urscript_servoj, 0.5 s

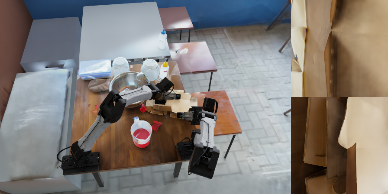R joints -24 36 16 -39 -27 -103, 187 -309 60, 59 23 -77, 81 -15 57, 16. L joints -59 141 118 -36 -12 49, 333 -184 45, 43 -32 -85, -85 19 -50, 16. Camera -376 18 1111, 56 -7 -83, -12 -99 0
servoj([-0.4260, 0.6332, 0.2723, -0.6882, -0.4684, -1.7969]) # right
rq_move(213) # right
servoj([-1.0343, 2.4623, 2.0531, -0.6357, -0.2130, 0.8624]) # left
rq_move(213) # left

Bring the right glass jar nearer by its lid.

servoj([-0.3619, 0.6828, 0.5481, -0.9480, -0.4945, -1.7993]) # right
rq_move(175) # right
servoj([-1.0422, 2.0535, 1.7193, -0.7833, -0.2050, 0.5220]) # left
rq_move(157) # left
